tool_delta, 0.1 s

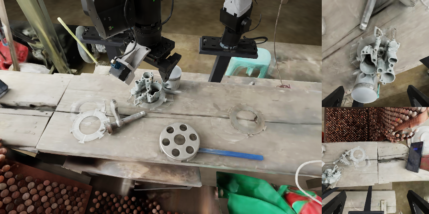R -285 113 336, -7 88 -46, -99 -2 12, 95. L -25 328 332, 2 100 0, -81 1 59, 95. Camera 430, 0 84 55, 100 0 0

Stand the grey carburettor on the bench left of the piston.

L499504535499500501500
